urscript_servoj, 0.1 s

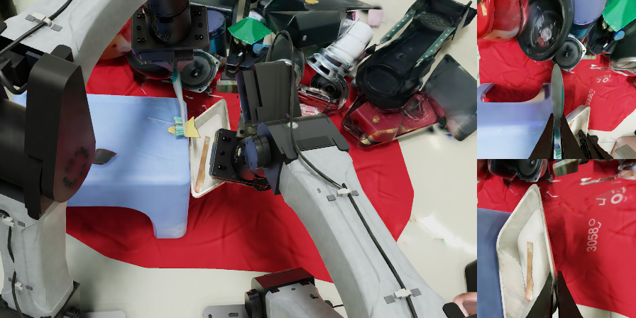R joints 11 55 40 -48 -5 20, 222 -100 110, 42 16 -90, -9 -97 -22, 8. L joints -25 108 106 -77 2 -26, 356 -17 182, 16 -11 -98, 1 -99 11, 10. Camera -117 -3 711, 50 -15 -85, -8 -99 13
servoj([0.1854, 0.9673, 0.6945, -0.8429, -0.0794, 0.3436]) # right
rq_move(233) # right
servoj([-0.4401, 1.8855, 1.8497, -1.3435, 0.0307, -0.4571]) # left
rq_move(228) # left

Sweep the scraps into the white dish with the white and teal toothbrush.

rq_move(255) # right
servoj([-0.5005, 1.9714, 1.9549, -1.3719, -0.0078, -0.5438]) # left
rq_move(255) # left
